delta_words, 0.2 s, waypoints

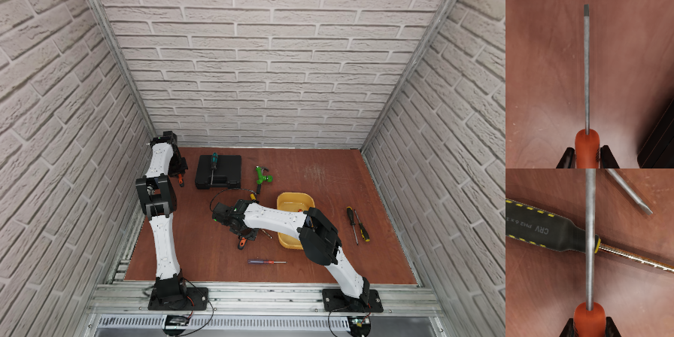R -12 845 359, 12 96 25, 92 -2 -39, 21. L -343 823 628, -5 99 13, 93 0 38, 17. Camera 891, 1 77 63, 100 -1 0

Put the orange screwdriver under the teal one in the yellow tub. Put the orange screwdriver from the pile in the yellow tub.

R right 13 up 72 away 2 tipleft 1 close 21 L right 59 up 57 near 26 tipaway 2 cw 4 tipleft 1 close 17
